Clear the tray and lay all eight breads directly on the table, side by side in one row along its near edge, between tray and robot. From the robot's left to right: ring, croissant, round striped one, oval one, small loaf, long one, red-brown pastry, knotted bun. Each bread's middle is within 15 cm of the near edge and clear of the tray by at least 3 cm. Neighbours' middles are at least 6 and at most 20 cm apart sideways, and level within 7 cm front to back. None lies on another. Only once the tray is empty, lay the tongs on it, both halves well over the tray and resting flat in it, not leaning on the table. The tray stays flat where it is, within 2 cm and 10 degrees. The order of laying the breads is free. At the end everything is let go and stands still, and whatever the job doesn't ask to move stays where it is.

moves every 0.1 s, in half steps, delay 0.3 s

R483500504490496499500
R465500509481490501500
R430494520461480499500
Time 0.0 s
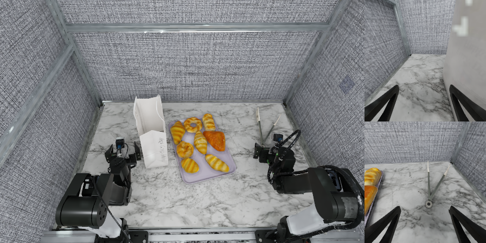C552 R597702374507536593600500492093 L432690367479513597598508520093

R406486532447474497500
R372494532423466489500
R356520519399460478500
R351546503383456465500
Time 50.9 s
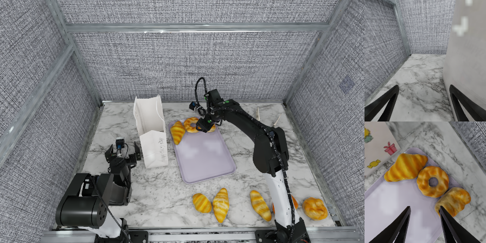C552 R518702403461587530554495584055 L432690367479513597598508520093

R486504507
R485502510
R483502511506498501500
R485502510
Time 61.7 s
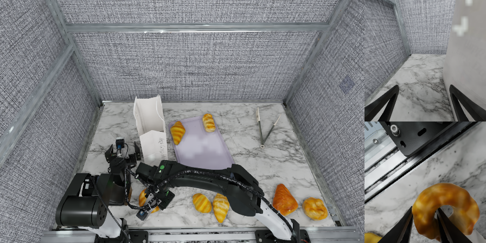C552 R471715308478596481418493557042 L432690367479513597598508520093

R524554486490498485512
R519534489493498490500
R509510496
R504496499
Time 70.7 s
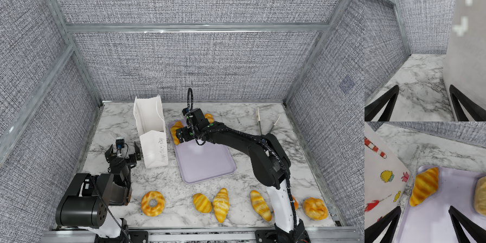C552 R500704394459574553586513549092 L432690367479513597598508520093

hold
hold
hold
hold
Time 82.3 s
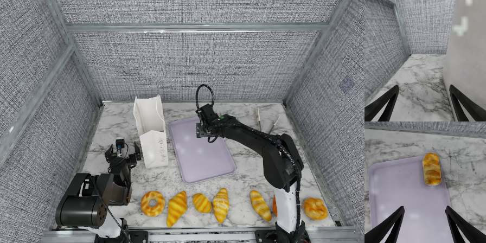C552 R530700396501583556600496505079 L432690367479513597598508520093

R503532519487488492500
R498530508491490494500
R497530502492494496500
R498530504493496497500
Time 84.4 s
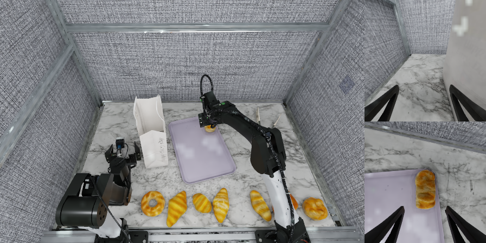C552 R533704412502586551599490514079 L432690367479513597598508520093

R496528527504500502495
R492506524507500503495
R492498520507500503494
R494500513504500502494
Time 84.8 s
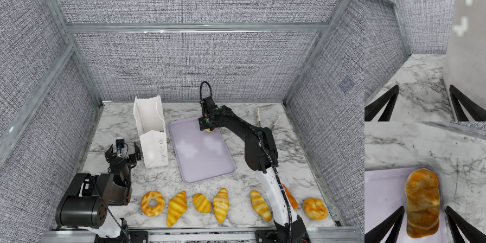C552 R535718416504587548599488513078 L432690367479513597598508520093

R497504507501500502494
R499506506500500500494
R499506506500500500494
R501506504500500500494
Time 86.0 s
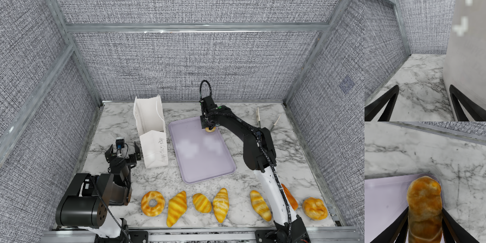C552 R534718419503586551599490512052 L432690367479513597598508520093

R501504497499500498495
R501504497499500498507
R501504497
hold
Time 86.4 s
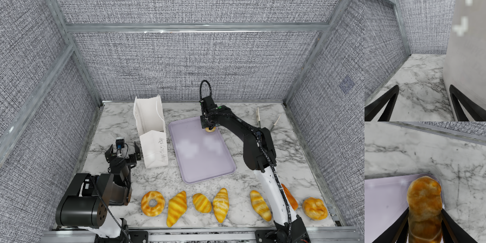C552 R534718419503586551599490512050 L432690367479513597598508520093

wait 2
R498486494
R495470489
R489436476
R486402464
R492382423
R498364389505504504500
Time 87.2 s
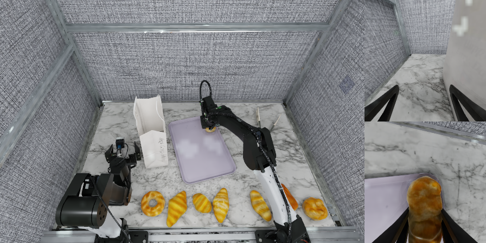C552 R534718419503586551599489512050 L432690367479513597598508520093

R508372365513508508500
R512388370523512513500
R521426366523514513500
R531456359517516511500
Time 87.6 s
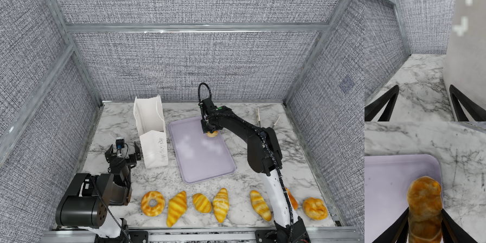C552 R535712405506589544598486514050 L432690367479513597598508520093

R537468353513518508500
R537470350512518507500
R542470347511518505500
R547474344509518503500
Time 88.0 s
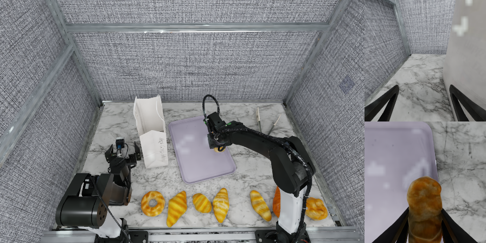C552 R542707378508589545598485511050 L432690367479513597598508520093

R555480341507518500500
R566486336504520495500
R570490338506522494500
R574492340507524493500
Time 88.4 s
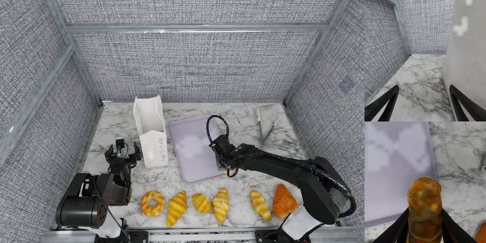C552 R548707350510589545599485507050 L432690367479513597598508520093

R545498355513524508500
R517506371517526525500
R515534403514528522500
R527558432509528513500
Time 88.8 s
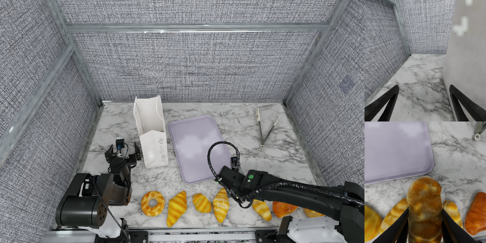C552 R555707324512588546599484505050 L432690367479513597598508520093

R538560467507528503500
R532548486507520500500
R518526498508514502500
R513514501507508500500
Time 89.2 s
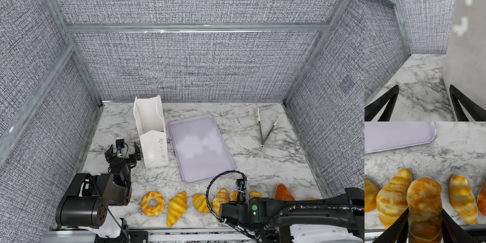C552 R556714307508588548600490500050 L432690367479513597598508520093

R514506503506506498500
R514502503506504498500
R514500503505502497500
R514500500
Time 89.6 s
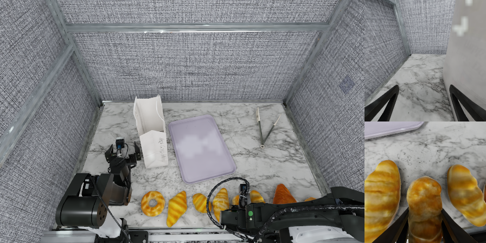C552 R558719305512587548599490494050 L432690367479513597598508520093

R514500500505502497520
R514500500503502498520
R513500501502502496512
R507496503
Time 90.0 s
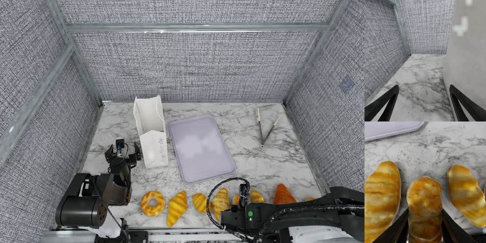C552 R558720306511587549599491493054 L432690367479513597598508520093

R505494504
R504494502
R504496502
R503496501
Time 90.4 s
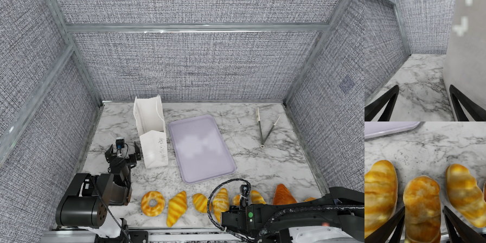C552 R559720305512586549599490493069 L432690367479513597598508520093

hold
hold
hold
R496498501
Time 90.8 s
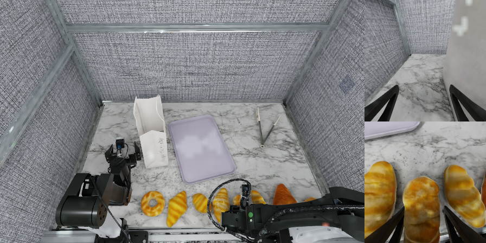C552 R560720306513586549599489492069 L432690367479513597598508520093

R496498501
R496498501
R496498501
hold
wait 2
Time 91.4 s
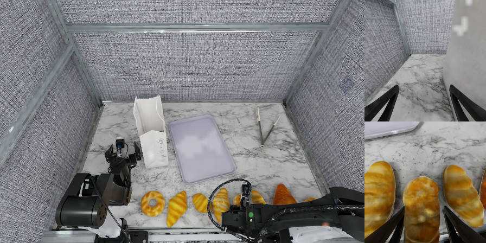C552 R560720306514586550599489492069 L432690367479513597598508520093

hold
R497486492
R496472483
R493444468
R496424457
R519426497496508498518
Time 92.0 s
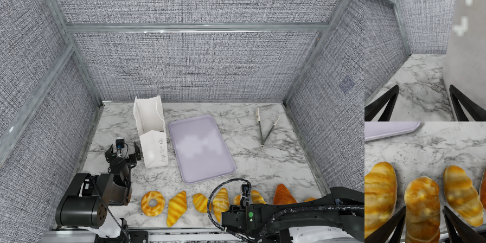C552 R559719305513586550599489493069 L432690367479513597598508520093

R548438543494514494518
R576468600490518492510
R576490625489508491500
R561506639486496493500
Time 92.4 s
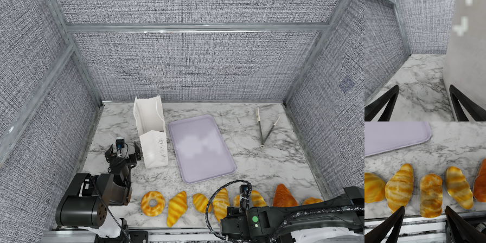C552 R555707303508586551600495493082 L432690367479513597598508520093

R540516644486486500500
R529516651486480507500
R519508665492478513500
R518498675498480518500
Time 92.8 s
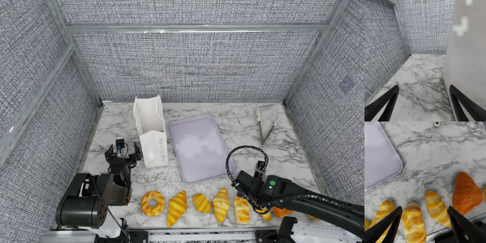C552 R572703323522587544595490472087 L432690367479513597598508520093

R525498678501482519500
R535498676503486519500
R541500674502490518500
R548500670502494518500
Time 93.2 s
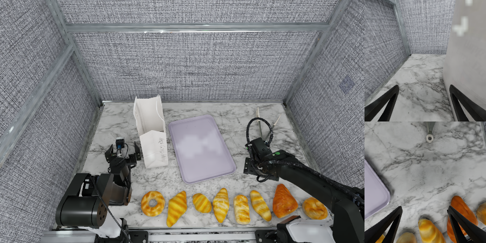C552 R583705346523591534594487469087 L432690367479513597598508520093

R553502669502496518500
R559504658501498516500
R560508645497498517500
R553510619496498515500
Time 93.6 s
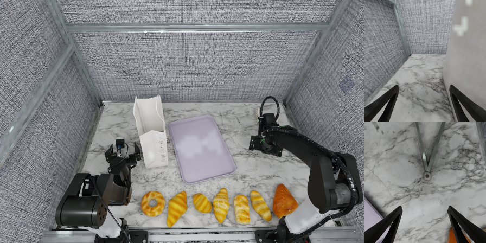C552 R594705372519593531594492466087 L432690367479513597598508520093

R544512598496498515500
R526516564494498513500
R514516546494496513500
R498518523495496511500
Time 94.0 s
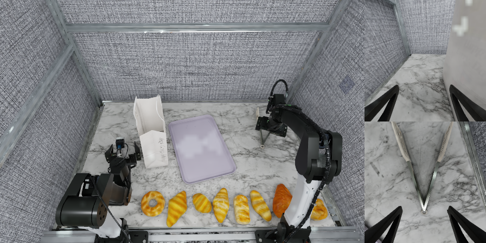C552 R607704397517594531592495462087 L432690367479513597598508520093

R493516512497494509500
R490516507499494510500
R489514509501496509500
R492514513501496509500
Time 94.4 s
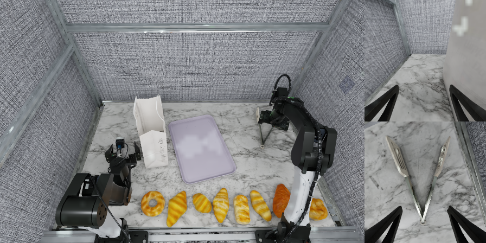C552 R611704403516595528592496461087 L432690367479513597598508520093

R493514514503496508500
R494512513503496508500
R497508509503498505500
R498502508
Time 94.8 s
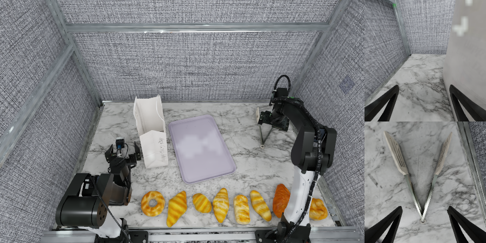C552 R610705403515595527592497462087 L432690367479513597598508520093

R498498508
R499500506
hold
hold
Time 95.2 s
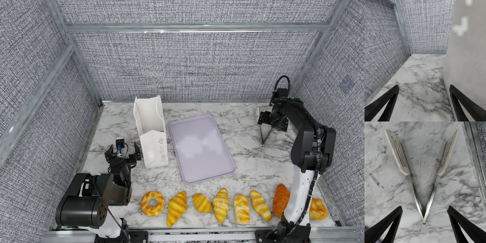C552 R610706404512595528593500463087 L432690367479513597598508520093

hold
hold
hold
R501516504
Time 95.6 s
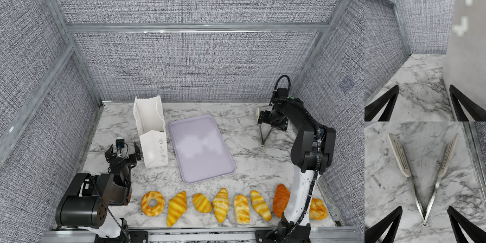C552 R610706405511595529593500463087 L432690367479513597598508520093

R501530512502500499500
R502558518
R503578519500500500500
R503576515
R504562514498502501500
R503536512
R503520512
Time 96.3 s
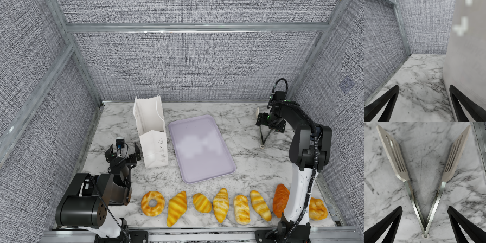C552 R610714407511595529593500463087 L432690367479513597598508520093

R504506509
R503502508
R502500503
hold
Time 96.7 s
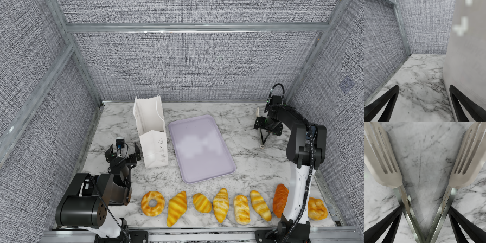C552 R610722408511595527593500463087 L432690367479513597598508520093

hold
hold
R503502501500500500460
R502502499500500500460
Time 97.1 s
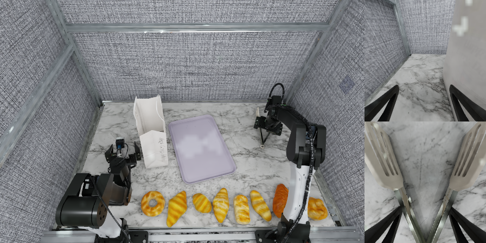C552 R610721409511595529593500463087 L432690367479513597598508520093

R502502499500500500460
R502502499497500499460
R501502497497500499468
R501502497498500501486
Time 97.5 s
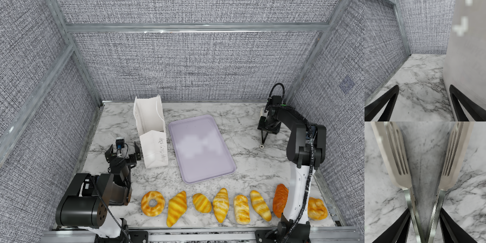C552 R610721409512595529593500463046 L432690367479513597598508520093

R498502497498500501495
R498502497497500499495
R498502497
R498502497498500501505
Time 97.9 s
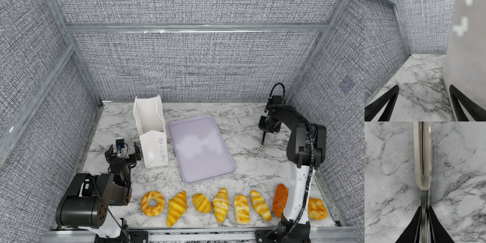C552 R611721409512595529593500462014 L432690367479513597598508520093

R498502497
R498502497
R498502497
R498502497
R498502497
R498502497
R498502497
R498502497
R498502497
R498502497
R498502497
R498502497
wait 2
R496484498
R494468499
R483430497
R476396499502498499500
R432386495508488497500
R388382490514478496500
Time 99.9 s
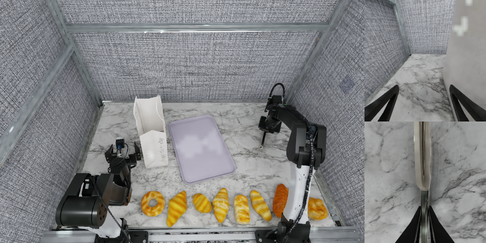C552 R610721407511596526593500463014 L432690367479513597598508520093

R347400477517468496500
R331414470519466497500
R333430472521466498500
R339440478522468500500
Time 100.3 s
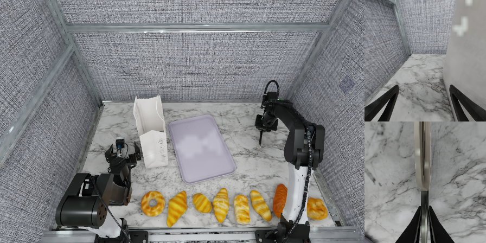C552 R599714403508598520595498470014 L432690367479513597598508520093

R343442484524470501500
R340440487527470504500
R338436488527470504500
R337434486528470506500
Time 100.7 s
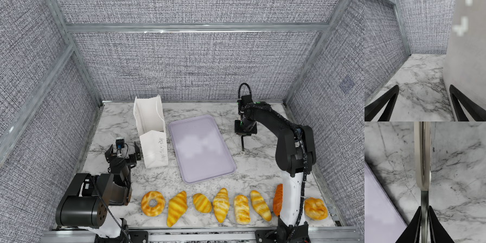C552 R570712393503598518600498492014 L432690367479513597598508520093

R334438495532470508500
R329444506533472509500
R366484515529480507500
R404530518522488504500
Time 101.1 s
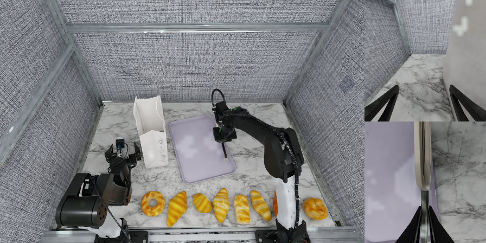C552 R543712384499598519599499512014 L432690367479513597598508520093

R454550521516498502500
R484544530516504502500
R493520533518506502500
R490500535521504506500
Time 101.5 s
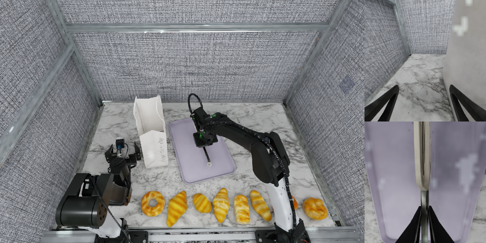C552 R521714379493597522596501528014 L432690367479513597598508520093

R491494533519504504500
R494490531517504503500
R494488528516504502500
R496488527516504502500
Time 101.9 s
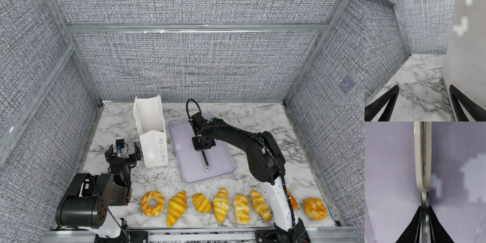C552 R521720380493597522596501527013 L432690367479513597598508520093

R496488527516502502500
R496488527516504502500
R496488527514502503500
R497488521511502502500
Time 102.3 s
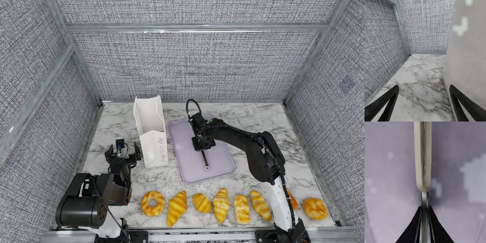C552 R520720380493597523596501527013 L432690367479513597598508520093

R496488515508502502500
R495488511506500501500
R496490505
R498492504
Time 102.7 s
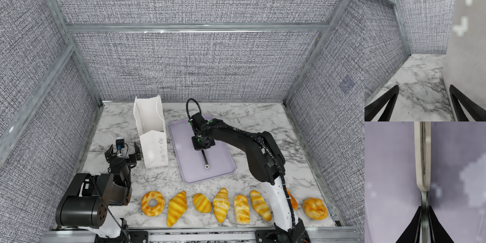C552 R520720382493596527597500526013 L432690367479513597598508520093

R498492501
R498492501
R497492499
R497492499
R497492499
R498492501
R498492501
R498492501
R497492499
R497494499
R499496498
hold
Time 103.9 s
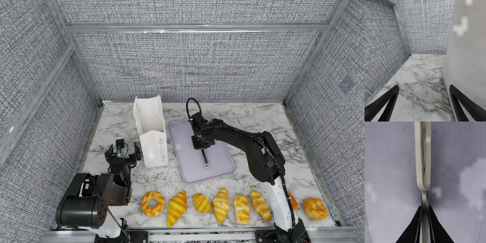C552 R520720383493595529597499525013 L432690367479513597598508520093

hold
R499498498501500502540
R499498498501500502540
R499498498501500502540
